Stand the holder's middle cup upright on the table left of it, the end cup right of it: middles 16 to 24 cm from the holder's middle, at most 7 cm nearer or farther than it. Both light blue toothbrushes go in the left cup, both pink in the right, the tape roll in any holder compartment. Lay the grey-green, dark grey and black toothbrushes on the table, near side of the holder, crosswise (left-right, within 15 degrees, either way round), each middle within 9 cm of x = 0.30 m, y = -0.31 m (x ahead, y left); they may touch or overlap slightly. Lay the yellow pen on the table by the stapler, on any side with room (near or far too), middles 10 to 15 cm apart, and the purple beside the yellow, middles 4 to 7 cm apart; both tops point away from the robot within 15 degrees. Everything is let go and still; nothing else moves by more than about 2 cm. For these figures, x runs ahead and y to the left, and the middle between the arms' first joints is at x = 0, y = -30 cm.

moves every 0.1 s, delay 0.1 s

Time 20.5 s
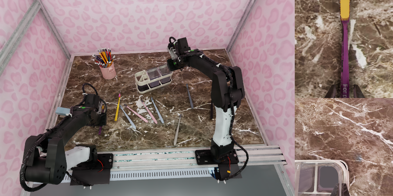C558 R532687423472581552592506540003 L434712344498596529600501504023

R503461492495500498498
R503450494
R502461494
R502464493
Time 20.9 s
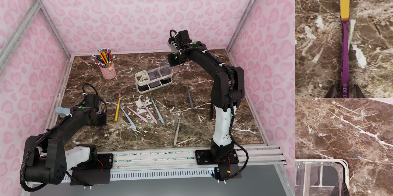C558 R532674423473581551592506539003 L434712344498596529600501504023

R502465491496500499498
R501466494
R501458498501500501498 L502485501
R502455502503500501498 L503469502499501500500
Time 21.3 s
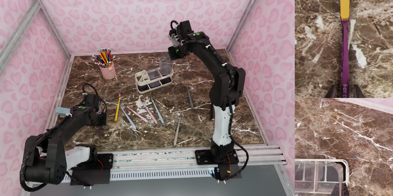C558 R533665423473582550592506539003 L434712344498596529600501504023

R515461504 L511464508498502500500
R529469503 L518466514497502500500
R542486500 L523483511494502500500
R546495502 L522495510492501501500
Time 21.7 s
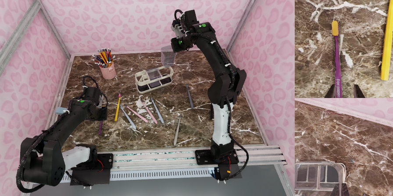C558 R539654427474580554593505537003 L439702349501596529600500499023

R541499501499497500498 L520499511494499501500
R534506501500495501498 L520500516496499501500
R530513500500495501498 L522501519497499501500
R521509500502494501498 L519501518
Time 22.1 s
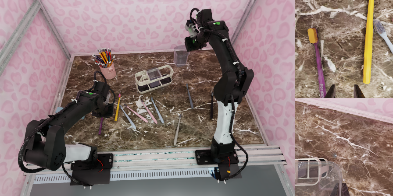C558 R554659429476583550594506534003 L445703352501597522600499496023

R514504501506494502498 L515501517499498501500
R509502503510495502498 L511501515
R508508503510495502498 L510502515501498501500
R506508506511496502498 L509502514
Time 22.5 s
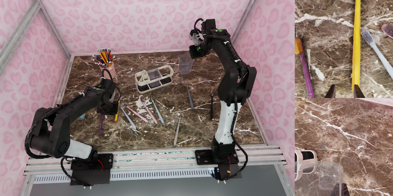C558 R562675427476586544593508536003 L450705355501598519600500495023

R503506509512496503498 L509501514501499501500
R502503509512497503498 L508500513
R499493509512497502498 L506499512
R497487510512497502498 L504498510
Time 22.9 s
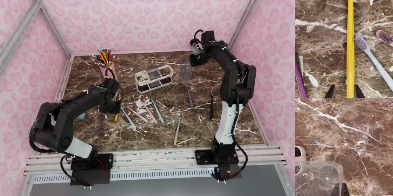C558 R564688427475586544593508536003 L452707357501598518600500494023

R496484510512497502498 L503498509
R496486507511497502498 L503498509
R496487505509497502498 L503498508
R496488503507497502498 L503497508
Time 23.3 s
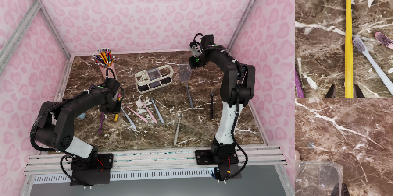C558 R564690429474583549593507537003 L452707357501598518600500494023

R497491502506497501498 L503497508
R497494500504498501498 L503497509
R498496498503498501498 L502498508
R498499497 L502498508
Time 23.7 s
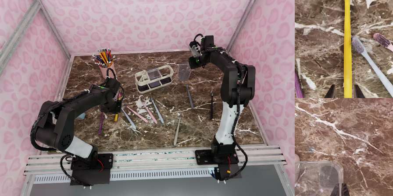C558 R563691430473581552592506538003 L453707358501598518600500494023

R498500496 L502498508
R498500495 L502498507
R499500495 L502498507
R499500495 L502497507
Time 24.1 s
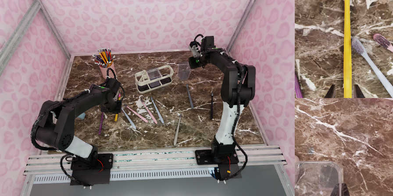C558 R563691431472580553592507538003 L453707358501598518600500494023

R499500495 L501497507
R499500495 L501497507
R500500495 L501497507
R500500495 L501497507
R500500495 L501497507
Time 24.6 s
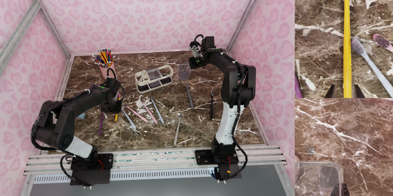C558 R563691431472580553592507538003 L453707358501598519600500495023

R500500495 L501498506
R500500496 L501499503
R500500495
R500500495
